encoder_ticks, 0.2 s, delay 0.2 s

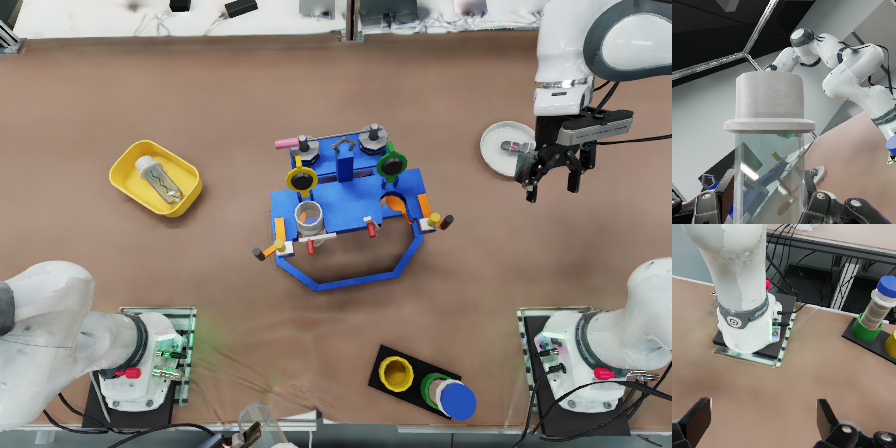R joints 113 -45 -80 -125 -17 74 -140, 267 -381 280, -70 -15 -70, -24 97 4, 84. L joints -101 -16 -51 -156 76 88 -106, -140 140 354, 63 -77 12, -54 -54 -65, 53. Camera -14 30 934, 33 2 -94, 0 -100 -2
3335,1536,1136,622,1854,2890,453,84,899,1864,1464,274,2913,3054,846,53

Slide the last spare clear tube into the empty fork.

3334,1546,1139,633,1842,2876,457,84,982,2005,1488,332,3015,3000,680,13
